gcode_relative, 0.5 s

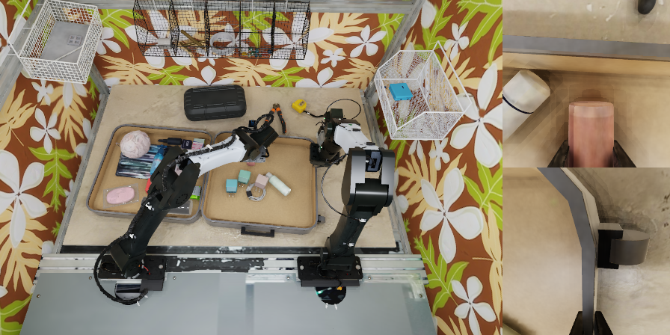R 354 -294 52, 7 15 -99, -8 -98 -15, 9. L 412 -61 27, 49 -2 -87, -3 -100 0, 30. Camera -150 -43 958, 47 -2 -88, 0 -100 2

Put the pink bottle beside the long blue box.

T1 G91 G1 X0.0 Y0.0 Z0.0 A0.0 B0.0 C0.0 S4.6
T2 G91 G1 X-4.5 Y3.2 Z34.6 A0.2 B0.1 C0.0 S0.0
